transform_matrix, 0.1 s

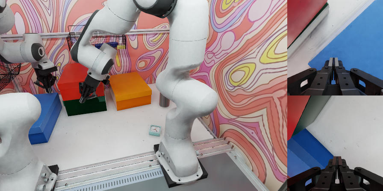R 335 104 177, -2 56 -83, -71 -59 -38, 1. L 519 317 166, -3 2 -100, -68 73 3, 1. Camera -460 -37 644, 83 -21 -52, -25 -97 0
right matrix: 0.701 -0.713 -0.024 0.335 -0.583 -0.592 0.556 0.104 -0.411 -0.376 -0.831 0.177; gripper: 0.001
left matrix: -0.730 -0.682 -0.030 0.519 -0.683 0.730 0.018 0.317 0.009 0.033 -0.999 0.166; gripper: 0.001

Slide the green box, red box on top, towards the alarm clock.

right matrix: 0.657 -0.754 0.006 0.348 -0.632 -0.546 0.550 0.070 -0.412 -0.364 -0.835 0.178; gripper: 0.000
left matrix: -0.679 -0.734 0.014 0.519 -0.734 0.679 -0.023 0.304 0.007 -0.026 -1.000 0.169; gripper: 0.000
